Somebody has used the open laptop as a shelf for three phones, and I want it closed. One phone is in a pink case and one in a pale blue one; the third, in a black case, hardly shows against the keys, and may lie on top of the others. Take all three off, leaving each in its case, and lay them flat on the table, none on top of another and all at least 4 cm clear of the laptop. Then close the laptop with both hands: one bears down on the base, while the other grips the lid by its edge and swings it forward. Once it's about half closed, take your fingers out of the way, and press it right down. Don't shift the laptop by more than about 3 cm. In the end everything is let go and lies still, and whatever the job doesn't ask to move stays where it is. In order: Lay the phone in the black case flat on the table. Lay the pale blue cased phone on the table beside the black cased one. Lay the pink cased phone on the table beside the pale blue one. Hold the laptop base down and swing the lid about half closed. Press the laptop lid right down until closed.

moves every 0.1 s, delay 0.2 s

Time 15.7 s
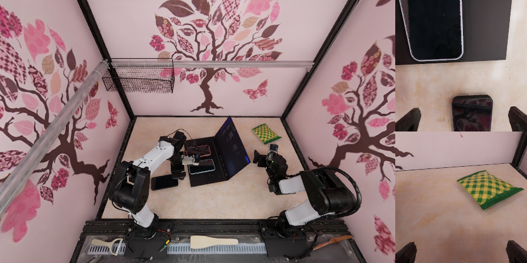C550 R599696375506530595600504493093 L480699348516599500513498401092

L536504522502496503500
L534506521502496503500
L524505517502496503500
L519506514502496503500
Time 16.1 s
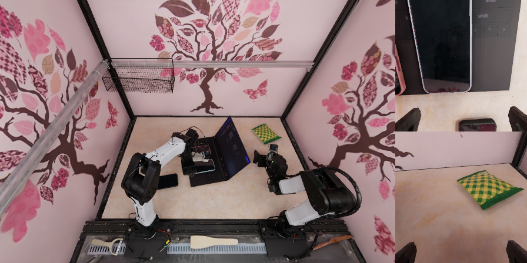C550 R599696375506530595600504493093 L493700352516599500514498401092

L516506514502497503500
L517507514502498503500
L516507512502498503500
L513506511503498503500
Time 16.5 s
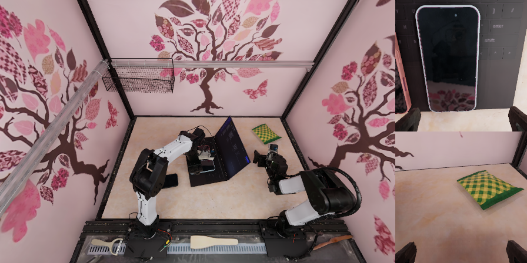C550 R599696375506530595600504493093 L499701355516599500516497401092

L511505510503498502500
L510504511503498502500
L511505511503499502500
L512505511503499502500
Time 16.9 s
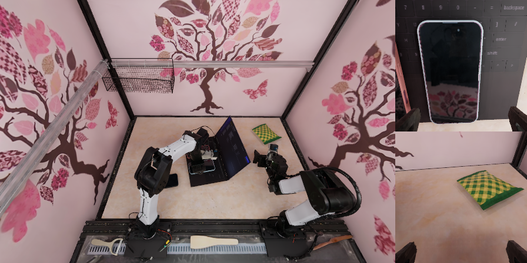C550 R599696375506530595600504493093 L503703356515599500516497401092

L510505509503499503500
L507503508503499503500
L505502508503499503500
L503502508503499502500
